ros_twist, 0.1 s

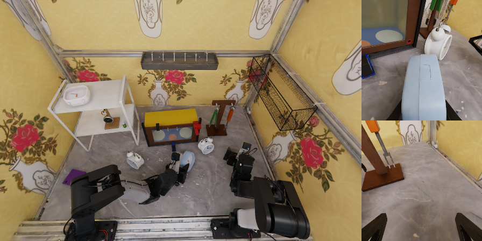R 332 -383 68, 89 -27 -38, -32 -94 -8, 92. L 271 -93 61, 75 -56 -34, -51 -83 23, 40. Camera -63 -63 801, 65 -2 -76, -2 -100 1

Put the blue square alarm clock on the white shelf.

right_twist: {linear: {x: 0.000, y: 0.000, z: 0.000}, angular: {x: 0.00, y: 0.00, z: 0.00}}
right_gripper: {position: 0.092}
left_twist: {linear: {x: -0.001, y: 0.059, z: 0.106}, angular: {x: 0.28, y: 0.13, z: 0.05}}
left_gripper: {position: 0.000}
